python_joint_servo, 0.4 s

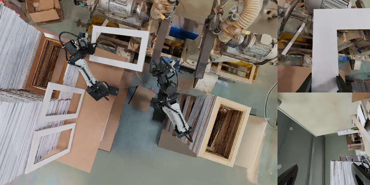R joints 41 45 51 10 3 107, 236 -54 479, 76 59 28, 2 41 -91, 93. L joints 50 75 64 -51 48 26, 283 389 228, 77 -24 -60, 1 -92 39, 37. Camera 5 10 1349, 3 -2 -100, 28 -96 3
right.servo_j([0.717, 0.790, 0.894, 0.180, 0.056, 1.867])
right.gripper.move(0.093)
left.servo_j([0.869, 1.318, 1.111, -0.886, 0.831, 0.458])
left.gripper.move(0.037)

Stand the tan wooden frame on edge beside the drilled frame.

right.servo_j([0.716, 0.803, 0.875, 0.095, 0.061, 1.856])
right.gripper.move(0.094)
left.servo_j([0.965, 1.187, 1.351, -0.996, 0.576, 0.695])
left.gripper.move(0.000)
